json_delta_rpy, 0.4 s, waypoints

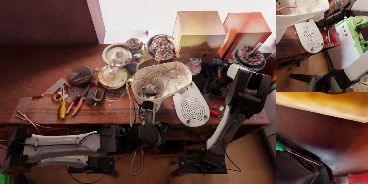R 375 -336 21, 10 31 -95, -99 -1 -11, 0. L 114 -69 232, 49 -70 -51, -30 -69 66, 27. Camera -93 20 858, 50 2 -87, 0 -100 -2

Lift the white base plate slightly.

{"right": {"position": {"x": -18.7, "y": -7.9, "z": 3.9}, "rotation": {"roll": 0.5, "pitch": -0.2, "yaw": 0.3}}, "left": {"position": {"x": 0.2, "y": 0.2, "z": -0.1}, "rotation": {"roll": 0.0, "pitch": 0.0, "yaw": 0.1}, "grip": 0.28}}
